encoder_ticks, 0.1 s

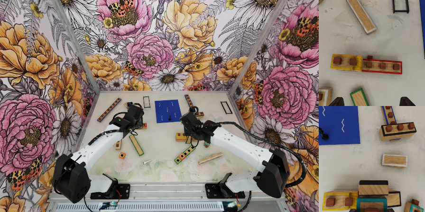R joints 43 80 64 -46 31 32, 300 -143 170, 65 -10 -75, 0 -99 14, 30. L joints -28 77 61 -39 -23 -29, 335 200 172, 65 8 -76, 14 -99 1, 54. Camera -124 54 866, 64 -1 -77, -1 -100 1
2540,2954,2778,1524,2402,2413,30,1731,2927,2743,1606,1792,1719,54

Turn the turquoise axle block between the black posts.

2514,2922,2748,1583,2316,2412,25,1731,2927,2743,1606,1792,1719,55
